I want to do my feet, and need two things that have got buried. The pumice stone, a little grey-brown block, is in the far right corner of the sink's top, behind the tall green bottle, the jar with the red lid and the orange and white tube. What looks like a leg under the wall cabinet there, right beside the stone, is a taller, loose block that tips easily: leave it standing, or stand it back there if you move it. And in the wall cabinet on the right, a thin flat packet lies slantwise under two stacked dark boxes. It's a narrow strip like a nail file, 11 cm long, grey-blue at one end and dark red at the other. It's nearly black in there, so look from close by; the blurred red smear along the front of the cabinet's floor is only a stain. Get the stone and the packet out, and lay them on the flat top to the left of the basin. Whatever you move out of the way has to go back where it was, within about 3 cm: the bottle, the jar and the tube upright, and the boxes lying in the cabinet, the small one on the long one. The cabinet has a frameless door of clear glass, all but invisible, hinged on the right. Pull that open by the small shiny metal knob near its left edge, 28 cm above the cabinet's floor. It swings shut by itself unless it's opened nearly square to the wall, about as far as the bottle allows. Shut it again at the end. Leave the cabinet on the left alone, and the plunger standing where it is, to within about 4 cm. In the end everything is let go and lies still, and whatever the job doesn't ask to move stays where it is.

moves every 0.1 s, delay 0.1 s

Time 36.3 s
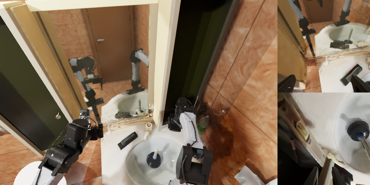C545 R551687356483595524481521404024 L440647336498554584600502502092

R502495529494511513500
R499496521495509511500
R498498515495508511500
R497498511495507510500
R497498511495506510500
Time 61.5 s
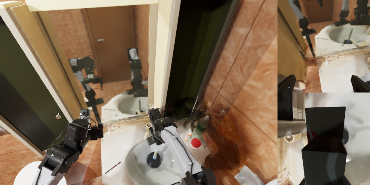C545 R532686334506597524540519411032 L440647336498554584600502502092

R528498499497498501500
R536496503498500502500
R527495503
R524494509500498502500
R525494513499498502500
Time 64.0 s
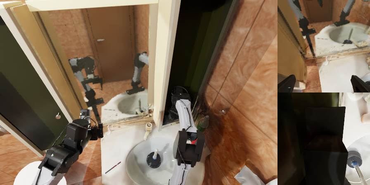C545 R559685369508598521528518406032 L440647336498554584600502502092

R497523508
R497523508
R497520507
R497516508
R497516508
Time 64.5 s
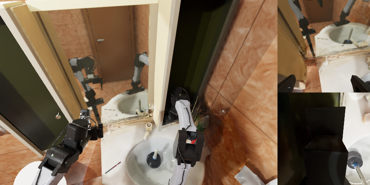C545 R559687369508598521528518406032 L440647336498554584600502502092

R497516507
R497516507
R497515505
R498510504
R499504502
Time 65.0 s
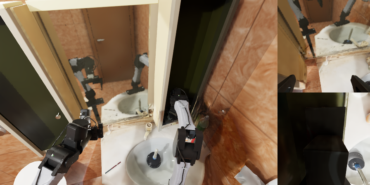C545 R558691371507598520528517406032 L440647336498554584600502502092

hold
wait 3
R500500499
hold
R500500499500500501514
hold
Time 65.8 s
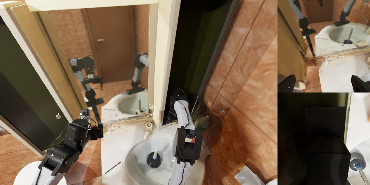C545 R558691371507598521528518406036 L440647336498554584600502502092

R500500499500500501496
R500500498499499501491
R500499497499500501504
R500499497499500501507
R500499497499499500527
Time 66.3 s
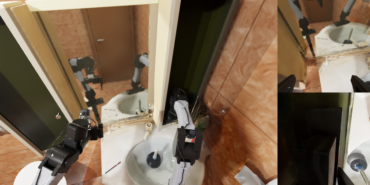C545 R558691372507597522528519406042 L440647336498554584600502502092

R500499498499499500524
R500499498499499500512
hold
hold
hold
R499488501
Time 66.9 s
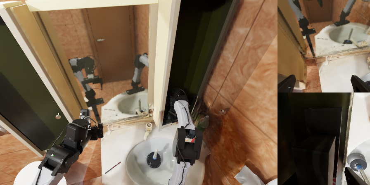C545 R558691371507598521528518406066 L440647336498554584600502502092

R499478503
R500461506
R500453506
R502452489501494496500
R505456470502488493500
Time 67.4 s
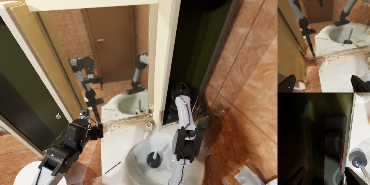C545 R559675375507596526529523407066 L440647336498554584600502502092

R507465456501483488500
R511461455505481484500
R516461460508480480500
R520467467509480477500
R522473474509480476500
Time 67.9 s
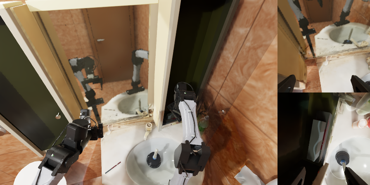C545 R559666357512595529553518417066 L440647336498554584600502502092

R522474480510480475500
R523472483511480474500
R522470484512481473500
R522469485513481473500
R522469486513481473500
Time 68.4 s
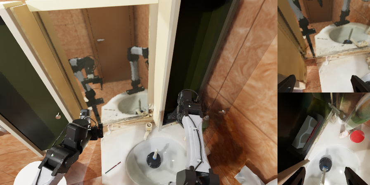C545 R563660345524588540577508437066 L440647336498554584600502502092

R522469486512482473500
R522469487512482472500
R521469488512482472500
R521468488511482472500
R521467489511482471500
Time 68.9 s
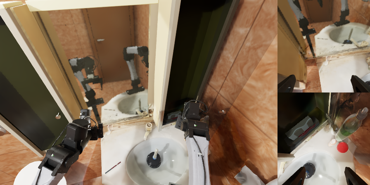C545 R568655336533578554590491458066 L440647336498554584600502502092

R519466490512482472500
R517467491511481472500
R515465492512480473500
R513465494512479473500
R512465494512478472500
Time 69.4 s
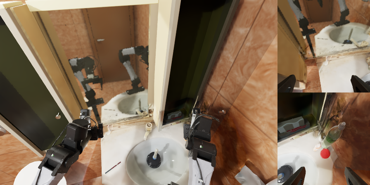C545 R576649327541564565591468475066 L440647336498554584600502502092

R511464495511477471500
R510463496511476471500
R510462497511475470495
R509462498511474469495
R508462500511473468500
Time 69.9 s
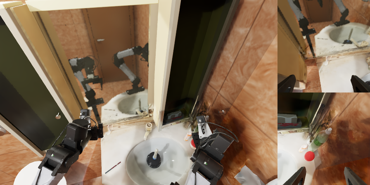C545 R584643319542550576584447489062 L440647336498554584600502502092

R507462502510472467500
R508462504510472467500
R509462505509472466500
R512465507508473466500
R515466507508474466500
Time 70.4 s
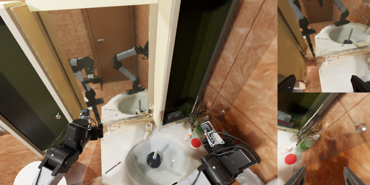C545 R592637316534533588567426502062 L440647336498554584600502502092

R515463507508475464500
R514460506508476463500
R512457507508476462500
R511458508508477462500
R506459511508478462500
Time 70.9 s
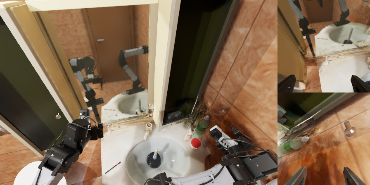C545 R602632319518520596543410510062 L440647336498554584600502502092

R504463513508479463500
R498467512507483468500
R493471511506486473500
R489473511506488477500
R489475511505489480500
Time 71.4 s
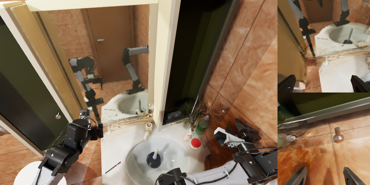C545 R604626323506511599516402510062 L440647336498554584600502502092

R491478510505490482500
R492480509504491484500
R492482506504493487500
R493483504503495489500
R493484502503496491500
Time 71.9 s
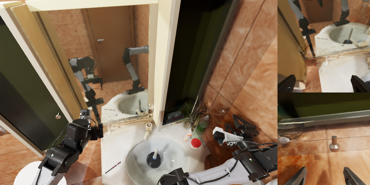C545 R603624325500508600506400508062 L440647336498554584600502502092

R494485502503496492500
R494485502503496493500
R494485502503497493500
R494487502502497494500
R496491501501498497500
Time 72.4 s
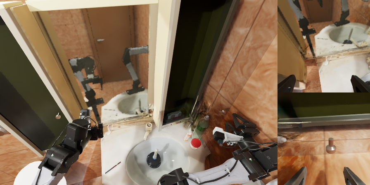C545 R603622326498506600500400506062 L440647336498554584600502502092

R497494500
hold
R500502500
R500503500
R501503500
R500503500
R500503500
R501503500
R501503500
R500502500
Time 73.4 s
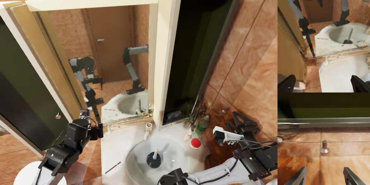C545 R602620326497505600498400505062 L440647336498554584600502502092

R501502500
hold
hold
hold
R500501507
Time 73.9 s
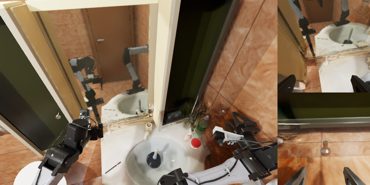C545 R602620326497505600499400505062 L440647336498554584600502502092

R499502515
R500503521
R504504523500503500500
R508504520500505500500
R510503517500506500500
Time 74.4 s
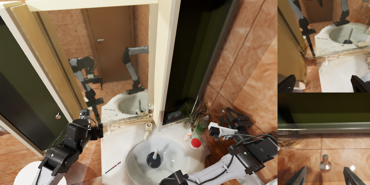C545 R598620333492506600498400506062 L440647336498554584600502502092

R512503511500506500493
R512504506501506501493
R511504502501505501486
R509503501501504501486
R508502501501504500486
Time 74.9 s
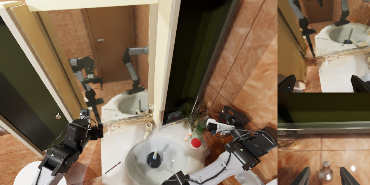C545 R599621336494506600498400506044 L440647336498554584600502502092

R507502501500504500486
R505502501500503500486
R503500500500502500486
R501500500500501500486
R500501500500500500487
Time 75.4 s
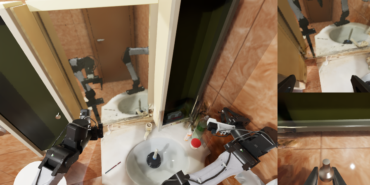C545 R600621336497505600497400505020 L440647336498554584600502502092

R499503500499500501488
R499503500499500501493
R487503498499500501493
R475503497499501501493
R461503498
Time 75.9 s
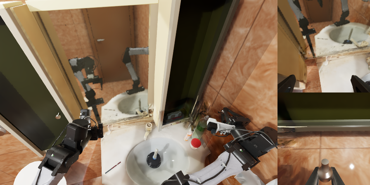C545 R599621336499505600497400505020 L440647336498554584600502502092

R453504500
R451504501499496502490
R449504506498495502490
R448504509498494502490
R446504512498493502490
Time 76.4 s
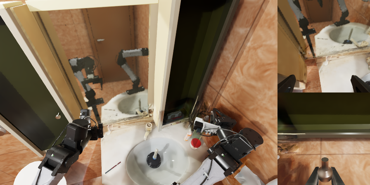C545 R584621336506506600497400506020 L440647336498554584600502502092

R447504516498493502490
R451504518499495502490
R459504517499497502490
R463503519
R464504521
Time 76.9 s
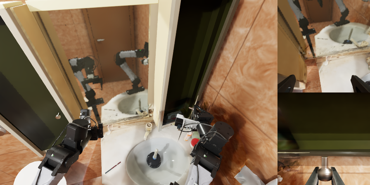C545 R566622343502507600496400507020 L440647336498554584600502502092

R468503519499498502490
R469504523
R468504527499497502490
R466502529499496502490
R472500521500494501490
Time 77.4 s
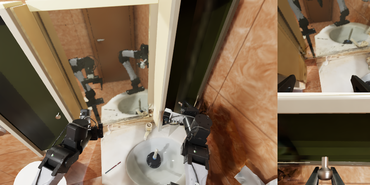C545 R555623352506507600497400507020 L440647336498554584600502502092

R477499518500494501490
R480500517499494501490
R480500518499494502490
R480499518499494502490
R482499515499494502490
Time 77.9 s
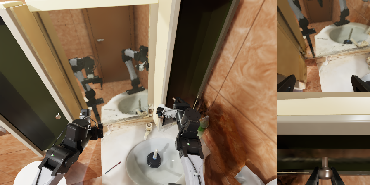C545 R550624358506507600496400507020 L440647336498554584600502502092

R484499512499494502490
R485499511499494502490
R485499511499494502490
R485500512499494502490
R485499511499494502490
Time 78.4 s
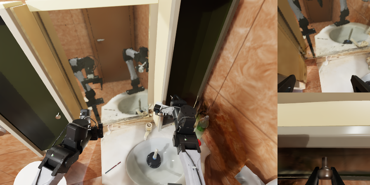C545 R548624362507507600496400508020 L440647336498554584600502502092

R486499508499494502490
R488500506499494502490
R489502504498494502490
R489502504498494502490
R489501504498494502490
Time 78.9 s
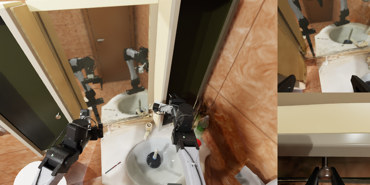C545 R548624363506507600497400508020 L440647336498554584600502502092

R489502504498494502490
R490501503498494502490
R491501502498494501490
R491501500499495501490
R492501499499495501490
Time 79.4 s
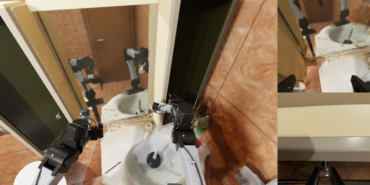C545 R547624365505508600497400508020 L440647336498554584600502502092

R493501499499496501490
R492501499499496501490
R493501499499496501490
R493501499499496501490
R493500499500496501490
R493500499500496501490
R493499499500496501490
R493500499500496501490
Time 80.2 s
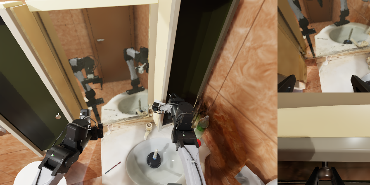C545 R547624365505509600497400509020 L440647336498554584600502502092

R493500499500497500490
R493499499500497500490
R494499499500497500530
R494499499500497500530
R499498499501500499519
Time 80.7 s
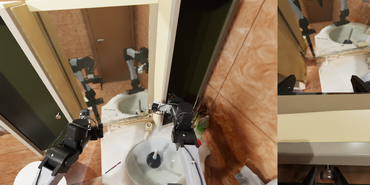C545 R541627364494514599499401514048 L440647336498554584600502502092

R516489500505508497500
R516488500506508497500
R515489500505508497500
R514488487505508497508
R513487473505507497508
R514494461505508501507
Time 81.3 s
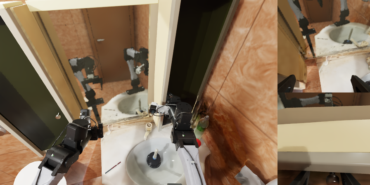C545 R541626362494512599499401512055 L440647336498554584600502502092

R518505455502509504500
R520519460498510508500
R524533470495511514500
R525542477494511519500
R523540484494510518500
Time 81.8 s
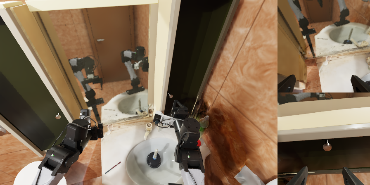C545 R547628346502508600508401508058 L440647336498554584600502502092

R522540486496509520500
R523539486497509522500
R520534488498508519500
R519531490499509520505
R519532490500509522505
